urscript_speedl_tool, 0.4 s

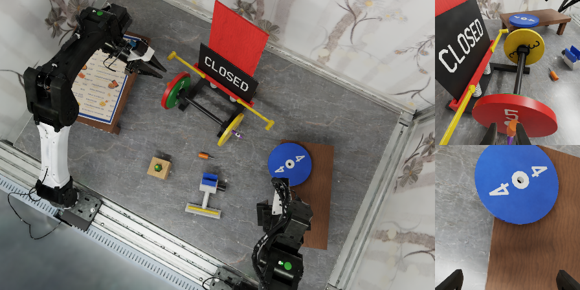R 176 874 -7, 22 84 49, 97 -24 -2, 88. L -172 870 374, 84 35 -41, -44 0 -90, 20. Camera 1022, -1 98 18, 100 1 0

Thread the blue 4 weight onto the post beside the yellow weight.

speedl(in_tool([0.048, -0.058, 0.006, -0.49, 0.03, -0.44]), a=5) # right
rq_move(17) # right
speedl(in_tool([-0.002, 0.002, 0.002, 0.00, 0.00, -0.01]), a=5) # left
rq_move(201) # left
